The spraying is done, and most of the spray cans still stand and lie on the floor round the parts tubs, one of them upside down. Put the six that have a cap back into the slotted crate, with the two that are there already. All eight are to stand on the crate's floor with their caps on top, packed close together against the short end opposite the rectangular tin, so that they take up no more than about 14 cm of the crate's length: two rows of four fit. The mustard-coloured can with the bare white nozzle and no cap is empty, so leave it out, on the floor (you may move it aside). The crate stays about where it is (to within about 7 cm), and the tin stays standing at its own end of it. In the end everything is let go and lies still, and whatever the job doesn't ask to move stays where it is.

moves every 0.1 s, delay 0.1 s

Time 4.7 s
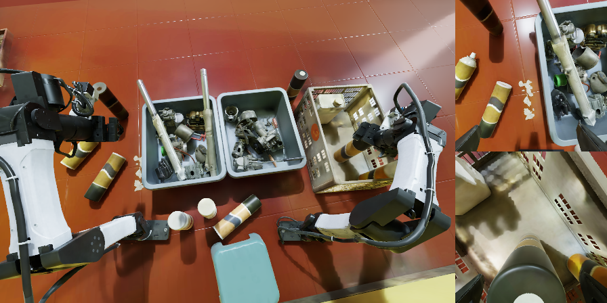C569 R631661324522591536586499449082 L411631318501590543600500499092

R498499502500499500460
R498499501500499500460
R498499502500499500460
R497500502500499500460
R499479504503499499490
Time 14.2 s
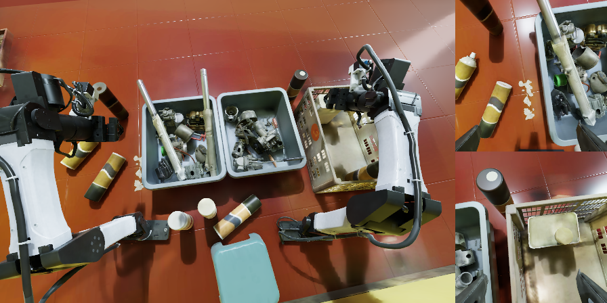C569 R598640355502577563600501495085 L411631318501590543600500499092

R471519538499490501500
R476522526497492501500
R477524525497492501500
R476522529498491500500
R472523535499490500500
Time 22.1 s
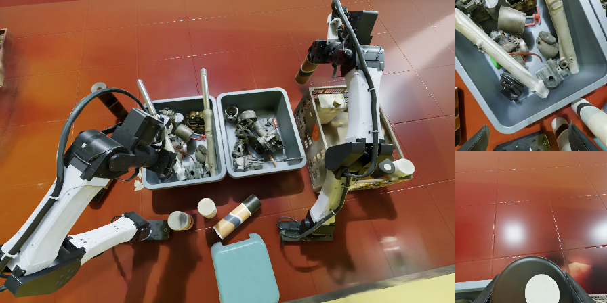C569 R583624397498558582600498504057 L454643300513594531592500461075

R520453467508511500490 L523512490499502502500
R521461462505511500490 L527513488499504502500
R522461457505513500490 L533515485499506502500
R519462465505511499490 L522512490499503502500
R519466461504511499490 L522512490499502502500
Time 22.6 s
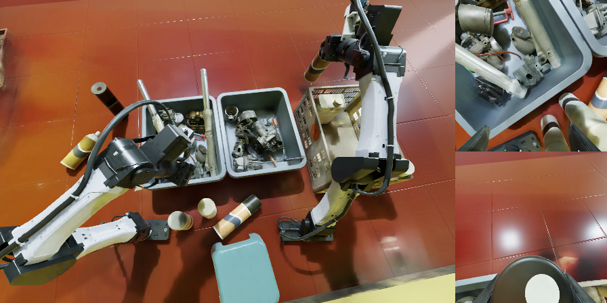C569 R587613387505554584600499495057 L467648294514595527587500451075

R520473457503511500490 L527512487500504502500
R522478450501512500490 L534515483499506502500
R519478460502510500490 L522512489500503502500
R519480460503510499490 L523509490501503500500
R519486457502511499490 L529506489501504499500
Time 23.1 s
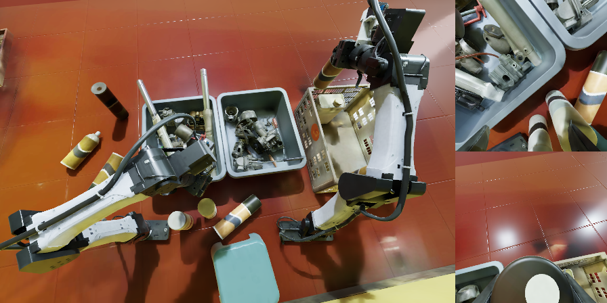C569 R591608374511555583599499487057 L478652288515596524583500444075

R521491452500512499490 L536507485501506499500
R519486462502510499490 L528504490501504500500
R519490461501511499490 L529502490502504498500
R520498458500511500490 L533501488502505497500
R522505453498512500490 L539505484502507497500
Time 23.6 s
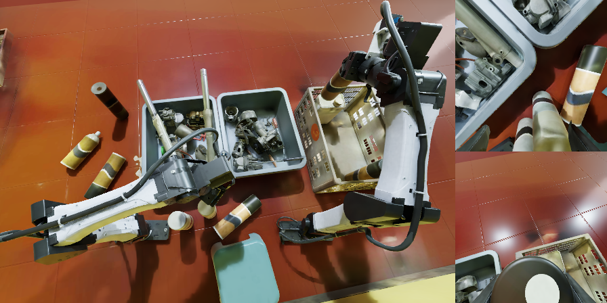C569 R595608360517557580598499480057 L489657282516597521577501437075

R519500463500510499490 L529502489502504498500
R518503466501510499490 L529503488501504498500
R518510466500510499490 L533503486501505497500
R521517462499511499490 L539507482500507497500
R519509470500510499490 L529505486500505498500
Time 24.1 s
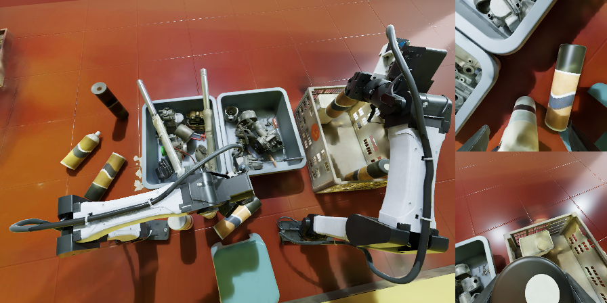C569 R601615346524562575596498471057 L502662274518597518570501429075

R517510471500510499490 L529506486500505498500
R515515469500510500490 L532508483500505497500
R516523464499511500490 L538513479500507497500
R514514472500509499490 L527510485500505498500
R513514473500509500490 L520515488500504498500
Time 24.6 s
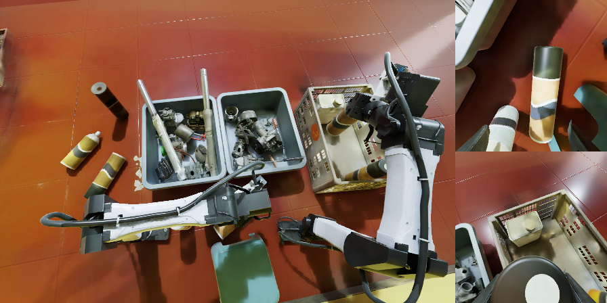C569 R604624337528565570593499464057 L512669268518597516565501424075

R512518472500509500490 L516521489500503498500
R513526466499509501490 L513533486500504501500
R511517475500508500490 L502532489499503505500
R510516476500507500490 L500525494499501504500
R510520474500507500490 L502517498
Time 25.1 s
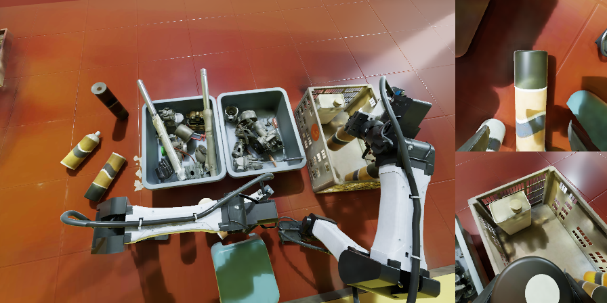C569 R607633327532568566591499458057 L517677264520597515561500421075

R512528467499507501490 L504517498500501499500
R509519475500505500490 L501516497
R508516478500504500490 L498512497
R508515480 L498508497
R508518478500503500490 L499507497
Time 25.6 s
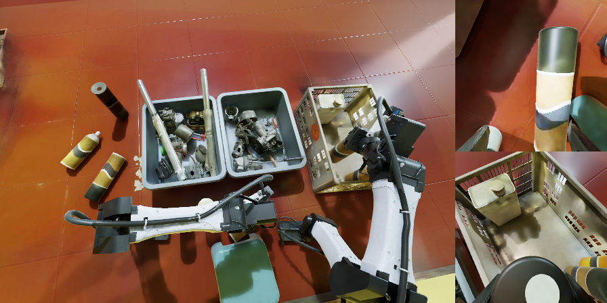C569 R610642318535570562587500451057 L519680264521596516561499421075

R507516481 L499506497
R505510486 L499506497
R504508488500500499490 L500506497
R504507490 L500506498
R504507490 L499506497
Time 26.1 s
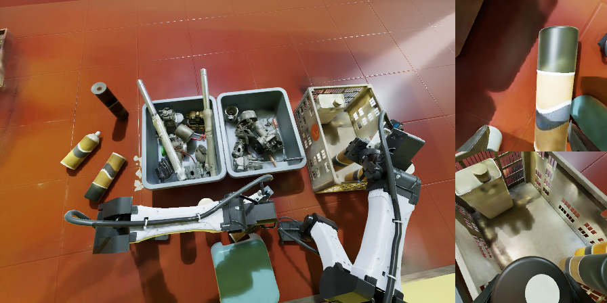C569 R613648312536571560586500449057 L518680264521596515561499421075

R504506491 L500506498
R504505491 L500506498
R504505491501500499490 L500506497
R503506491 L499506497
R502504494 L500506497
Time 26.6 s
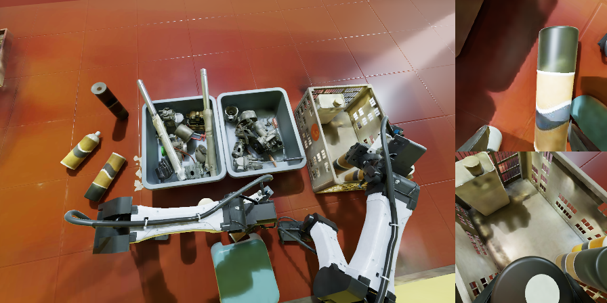C569 R614650308536571560586500449057 L518680264521596515561499421075

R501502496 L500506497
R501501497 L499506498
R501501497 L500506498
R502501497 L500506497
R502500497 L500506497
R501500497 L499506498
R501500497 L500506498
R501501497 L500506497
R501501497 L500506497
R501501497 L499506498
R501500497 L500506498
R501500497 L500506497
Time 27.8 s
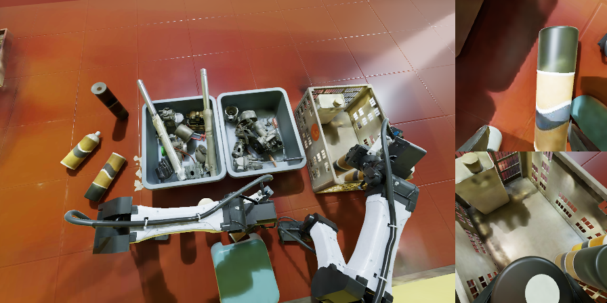C569 R614651308536571560586500449057 L518680264521596515561499421075

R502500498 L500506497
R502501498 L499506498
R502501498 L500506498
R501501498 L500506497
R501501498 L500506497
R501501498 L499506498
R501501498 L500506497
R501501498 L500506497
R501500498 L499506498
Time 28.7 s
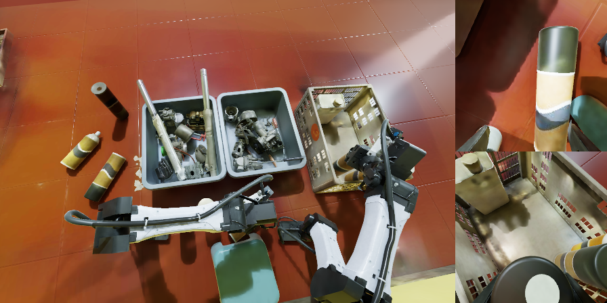C569 R614651308536571561586500449057 L518680264521596515561499421075

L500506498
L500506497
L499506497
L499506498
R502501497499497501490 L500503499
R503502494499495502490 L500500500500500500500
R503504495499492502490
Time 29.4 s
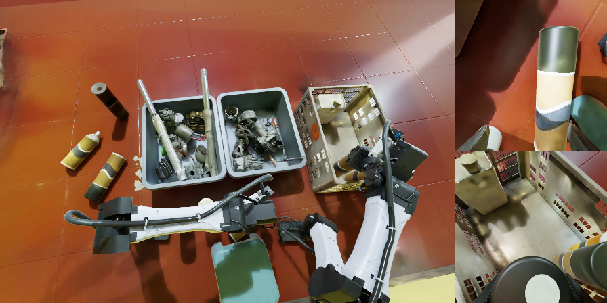C569 R615651307536571561586500449057 L518680264521596515561499421075

R500506497498489503490
R498506499499488504490
R497506500499487504490
R498504499500487503490 L509501505497500502500
R498504497500487503490 L517503510493500504500
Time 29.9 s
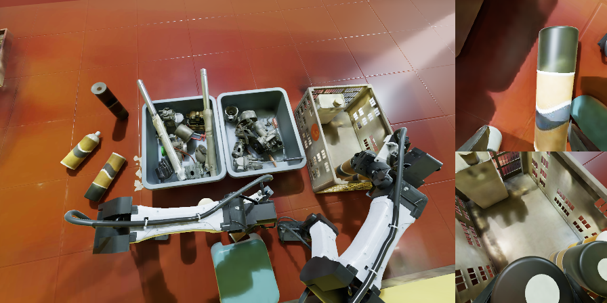C569 R618653303529572563590502457057 L518681264520597515561499421075

R498510492500490503490 L530506508487502508500
R497515488500492503490 L537508504484504509500
R497519489500493503490 L537517491485506507500
R497517492501494502490 L532524481487507504500
R496511496502494501490 L522523480490506503500
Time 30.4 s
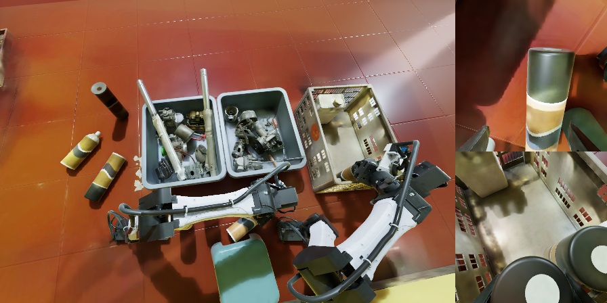C569 R620659298524574563592503461057 L530688266507600499561495421075

R496508499503495501490 L512527484493504502500
R496508501502496501490 L504532487496502502500
R496507501502497502490 L501526491497502501500
R496509501501498502490 L495529493498501503500
R496513500501498503490 L497529494498501503500
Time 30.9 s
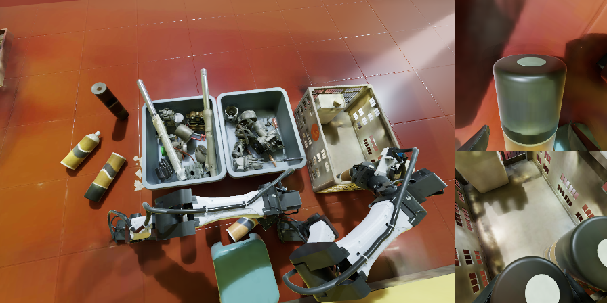C569 R620661297523572565593502464057 L533696263506600494560492420075

R495512499500499503490 L497523494499501503500
R494512498499499505490 L496517494499501503500
R494512498498500505514 L497510494499501502460
R495511498498500506510 L498507495499501501460
R495512498498500506508 L498507496499501502460
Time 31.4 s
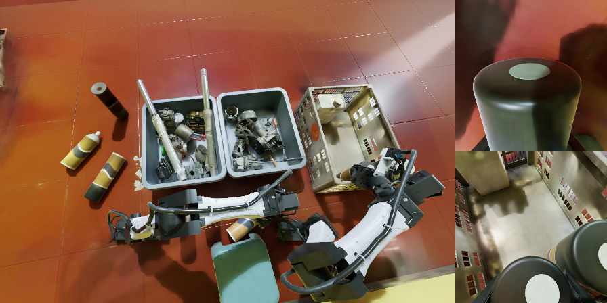C569 R621661298524570568594501466062 L532701262505600494559492420056

R495512497497501506500 L497507496499500502460
R495512498497501506500 L498507496499500502460
R495512498497501506500 L498507496
R495506494497501506500 L501493496499501499490
R495500491496501506500 L504478497500501497490
R495493489496502505500 L508464497500501495490
R498492491496502503500 L512460498500501493490
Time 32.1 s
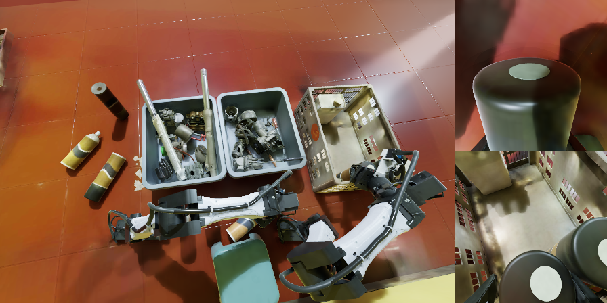C569 R620660296522571567594503466066 L531701262503600493560493420057

R494478489498500503504 L516442509501502486490
R490463487 L513427520501503482490
R482457494501493501519 L509426523501505480490
R474460503502488500517 L510432525501505477490
R468467508502485502508 L506445521501507479490
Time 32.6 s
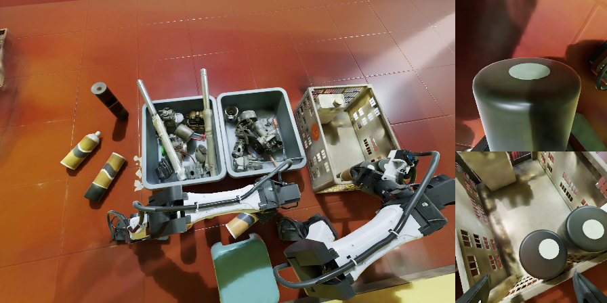C569 R614649291518574565594506467086 L533684269515599494557487419057

R473475508502488502500 L502463511501507485490
R464473511502485505500 L498464513501509484490
R453470512501481509500 L499458519501510480490
R445464514502478509500 L497446526502511475490
R444462513503477509500 L495438529503512472490
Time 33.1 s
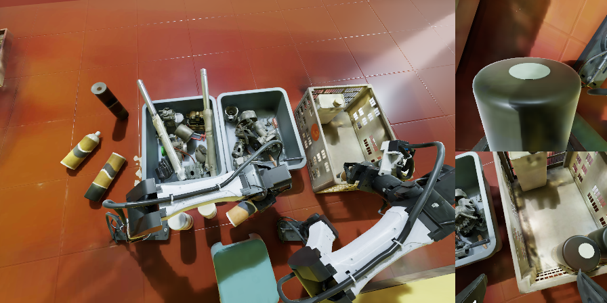C569 R600638293503574568599510486086 L533676276532595494549478416057

R444465511502477511500 L490434526504514472490
R445467510501478512500 L486433523504515473490
R453472508500481511500 L486436517505515477490
R460477505499485511500 L488438511506514479490
R465480504498487510500 L490440506507513480490
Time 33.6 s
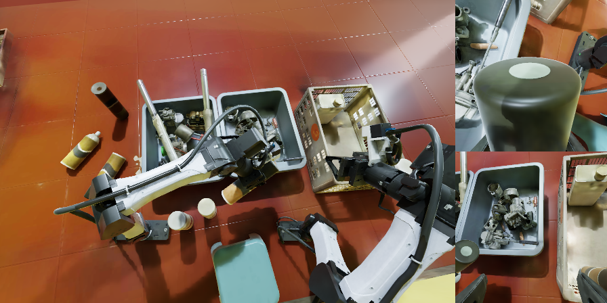C569 R577623296474569567596517521086 L528655291558581494533470410057

R472485503497490509500 L493447502506511483490
R471485502497490509500 L491445505507511484490
R468483501496488509500 L489441509508511484490
R464480501496486509500 L488435514510511482490
R458477502496484509500 L488430516514514479490
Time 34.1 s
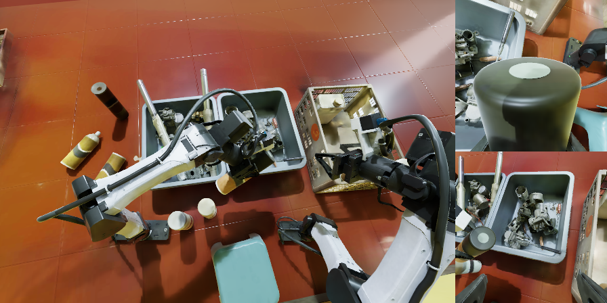C569 R567616297460567563591521536086 L523647295564576492523470407057

R453474501496481510500 L487430515517517479490
R453475501496482510500 L489436510519518480490
R456477501495483509500 L492442506520518481490
R462481501495486508500 L494450501518516483490
R465486502496488506500 L495455499516514485490
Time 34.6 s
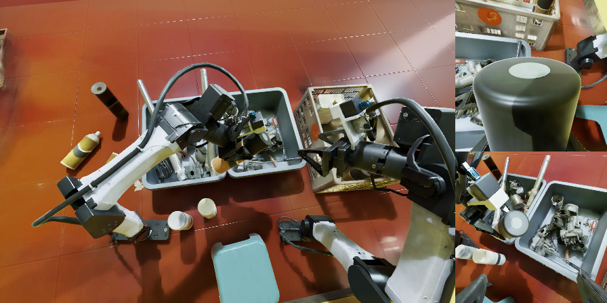C569 R549605297439562550576528559086 L519634304574567493507482402057

R468490501496491505500 L495458497515513486490
R472494501496493504500 L495460496514511487490
R478496501496495503500 L496461496512510488490
R482497502496496501500 L496461495511509488490
R488500503496498500500 L497462495510507489490
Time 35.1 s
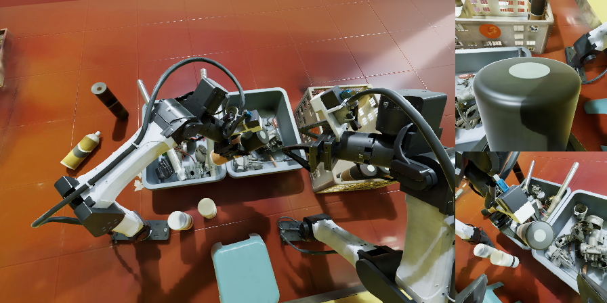C569 R538601297429558540565532569086 L517631307577564492497492400057

R490502505 L497465494509507490490
R491503506498501500500 L497465495509506490490
R490505506498501500500 L497465495509506490490
R491508506497501500500 L497465495509505490490
R491511504496501499500 L497465496509505490490
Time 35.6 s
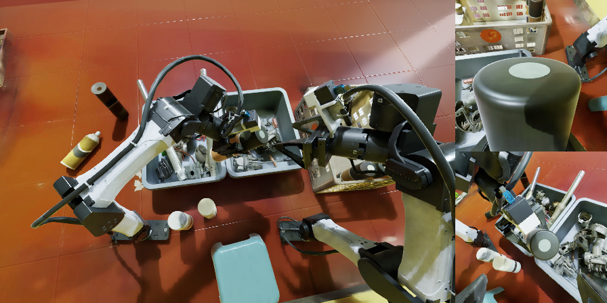C569 R534599299426554540562531572086 L517631307577563492492497400057

R493510503497501499500 L497466495508505490490
R495510501496501498500 L497466495507505490490
R498510500496501498500 L498466494507504490490
R498509501496501498500 L499466493506504491490
R498509501496501498500 L499466493506504491490
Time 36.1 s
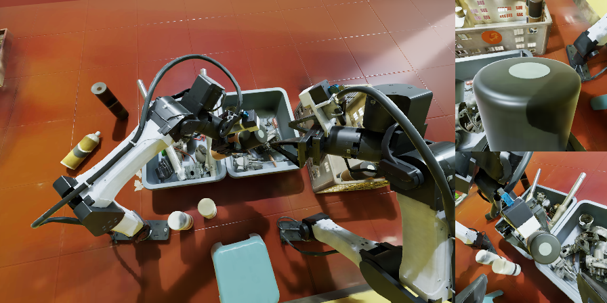C569 R532600300426554541562531572086 L516630308578563492491499400057

R498508501496501498500 L499466493506504491490
R498508500496501498500 L499466493506504491490
R498508500496501498500 L499467493506504491490
R498508500496501498500 L499467493506504491490
R498508500496501498500 L499467493505504491490
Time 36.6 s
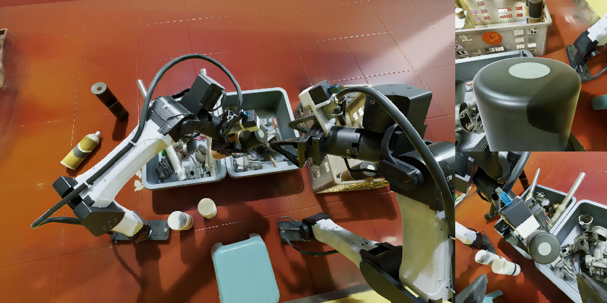C569 R532600300427554541562531572086 L516630308578562493491499400057

R498508500496500499500 L499467493505503491490
R498508500496500499500 L499467493505503491490
R498508500496500499500 L498467493505503491490
R498507500496500499500 L498467493505503491490
R498507500496500499500 L499467493505503491490
R498507500496501499500 L499468493505503491490
R498507500496501499500 L498467493505503491490
R498507500496500499500 L498467493505503491490
R498508500496500498500 L499467493505503491490
R498508501496500498500 L499468493505503491490
R498508501495500499500 L499467493505503491490
R498508501495500499500 L498467493505503491490
R498508500496500499500 L498467493505503491490
R497508500496500499500 L499467493505503491490
R498508500495500499500 L499468493505503491490
R498508500495500499500 L498467493505503491490
R498508500496500499500 L498468493505503491490
R499510501496500500500 L499482496503502495490
R501512502497500501500 L500497499500500499490
R500512501496500501500 L500499500500500500490
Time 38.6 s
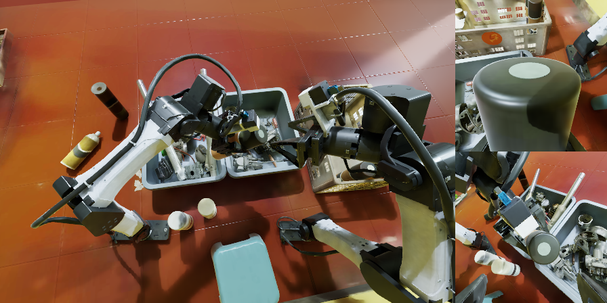C569 R532600300426554541563531572086 L516630308578562492491499400057

R501514501495499501500
R501517502494498502500 L501497498
R502521503494497502500 L501497498
R501521502494496503500 L501496498
R500524502493496503500 L501496498
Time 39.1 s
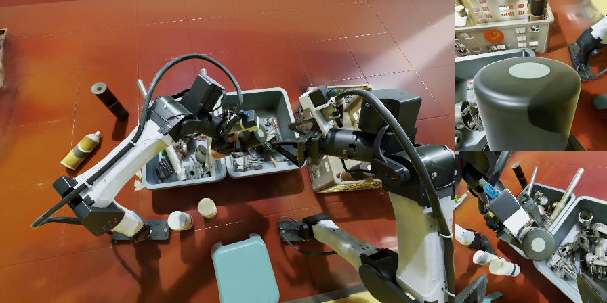C569 R534605302426553540563534570086 L516631309577563494492500400057

R500527503493495504500 L501496497
R486529505493495503500 L501496497
R473528507495496502500 L501496497
R470525505494497501500 L501496497
R473529506491501499500 L501496497
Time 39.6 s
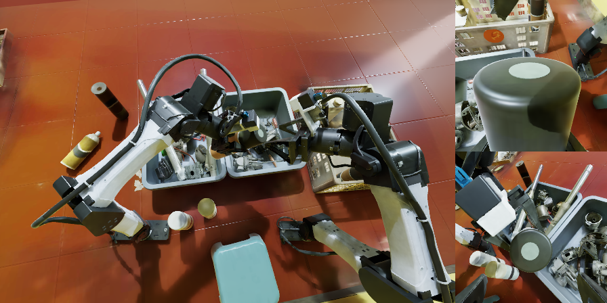C569 R530613306421550536557537574086 L516631309577563494492500400057

R475532511490503497500 L501496497
R476532512490503497500 L501496497
R479532512490504496500 L501496497
R487526508491504496500 L501496498
R493520504493503496500 L501497499
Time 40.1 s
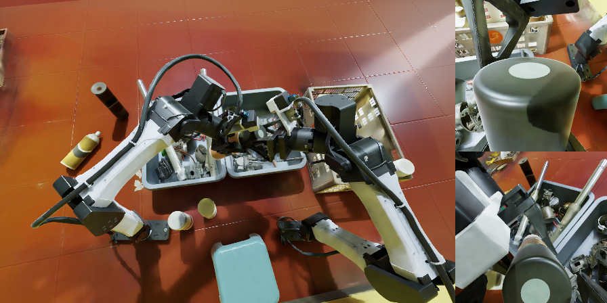C569 R520619309420550534556539573086 L516631308577563493491499400057

R497516503494503497460 L501497499
R497515502494502497460 L501497499
R497515501494501497460 L500497500
R497514501494501497460 L500497500
R497514501494501497460 L501497500
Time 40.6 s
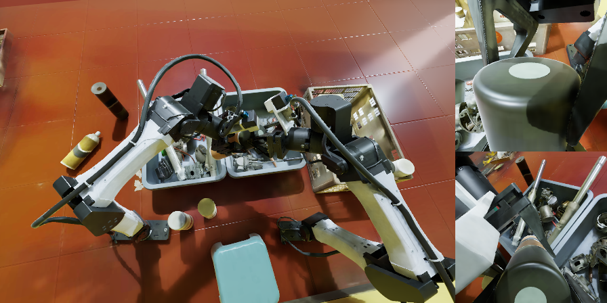C569 R519620309421551535557540572057 L516630308578563493491499400057

R497514501494501497460 L501497500
R497514501495501497490 L501497500500500499532
R497514501494501497490 L500497500500500499532
R497513501495500498490 L500497500501500499525
R496505499497500500490 L500498501
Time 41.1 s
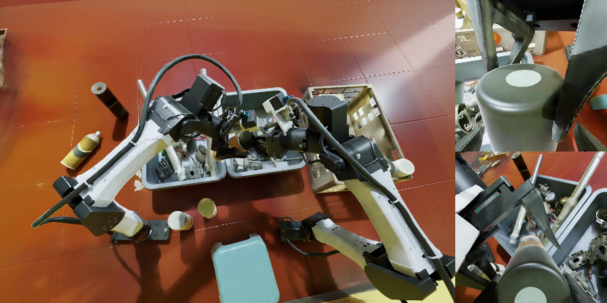C569 R520623310423554534559540570057 L516630308578562491490499400087

R496500497 L500499502
R496499497 L500499502
R496499497 L490487502503500499500
R495498497 L481475501504500498500
R495498497 L477467502505500496500
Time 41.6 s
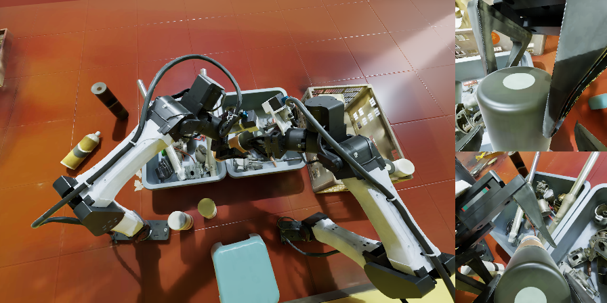C569 R520625310424555534560541569057 L515630307577563490490497401087

R495497497 L472460504508499495500
R496497497 L466461503508499496500
R496497497 L461462503509498497500
R496497497 L474470503509499497500
R505486498502501501490 L472481505508495500500
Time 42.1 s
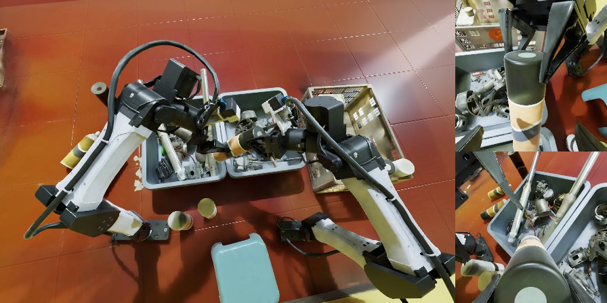C569 R520625310424555534560541569057 L502619309579562495495498400087

R515476499504504501490 L466491507506491502500
R523464500507506501490 L456497510505486505500
R518461502510505503490 L467501506505489505500
R525463503510508500490 L468504507505488506500
R534471502506510497490 L466507510504486506500
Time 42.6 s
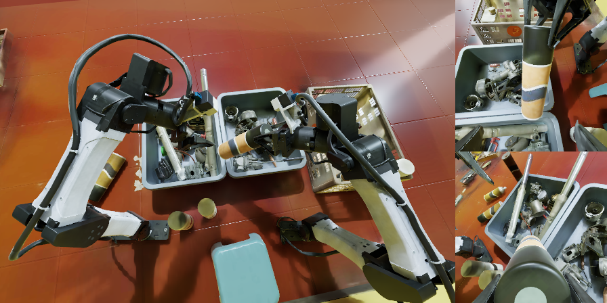C569 R526620310427556539565540565057 L490616311578562506506502400087

R540474506505513495490 L461507514505483507500
R542474509506514494490 L459505513506482506500
R542476509505514493490 L458505513506481507500
R541480510504513493490 L460506513505481507500
R541481511504513492490 L460507513505481507500
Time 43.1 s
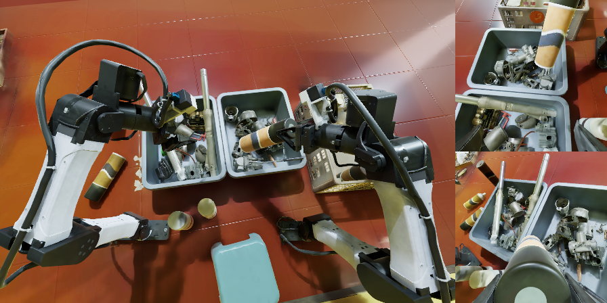C569 R542616312440562550579535550057 L477617314572565524524508403087

R542483511503514492490 L459509513504481507500
R542483509503514492490 L459509513504481506500
R543482509503514491490 L459508513504481506500
R544483508503514491490 L459508512504480506500
R543484508503513491490 L460508511504481507500
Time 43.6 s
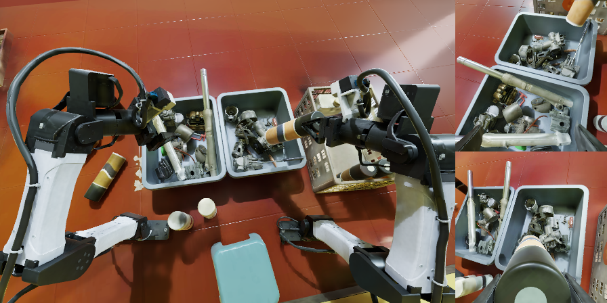C569 R559612315458568560591527532057 L462618319562566542544515412087

R544485507502514491490 L459508511504481507500
R545486507502514490490 L457508511504480507500
R544486506502514490490 L458509511503480506500
R545488505501514490490 L458508510503480506500
R546489504500514490490 L457508510503480506500
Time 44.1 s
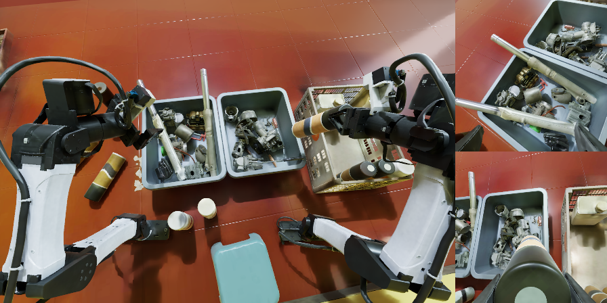C569 R578608318481572566598517510057 L446620323546566560564522426087

R545489504499514491490 L458508509503480506500
R546493504498515491490 L457509509502480507500
R547496504498517491490 L457511509502480506500
R543498502498516492490 L460511509501482506500
R539510500495516493490 L466510507500484505500
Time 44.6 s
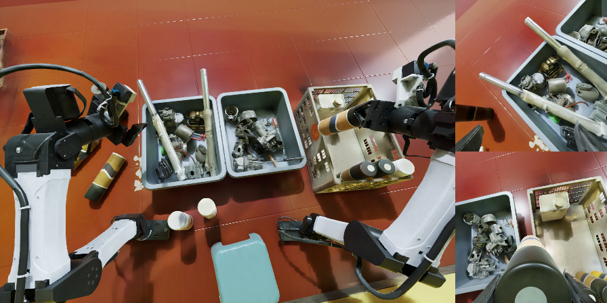C569 R594607320499576565599509492057 L433621326530565570576528441087

R535519499494517494490 L471507506501486505500
R530525498493516496490 L475506505501488504500
R522533495491516498490 L481505502500491504500
R514534494492515498490 L487504500500493503500
R509537493492514499490 L490503500500495503500
